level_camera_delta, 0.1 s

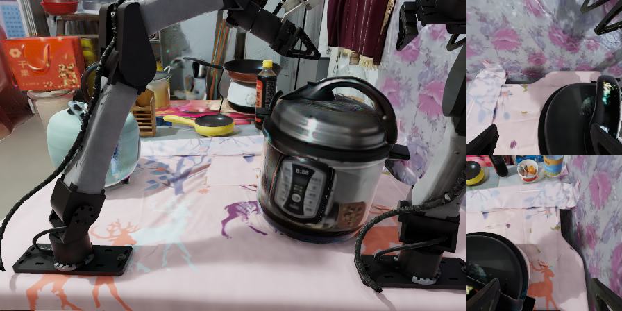R 367 64 659, 3 75 66, 100 0 -4, 93. L 173 93 764, 89 46 -5, -5 -2 -100, 93. Camera 437, 0 41 91, 100 -1 0

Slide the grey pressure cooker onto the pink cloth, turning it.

R500500500 L501502501500500501500
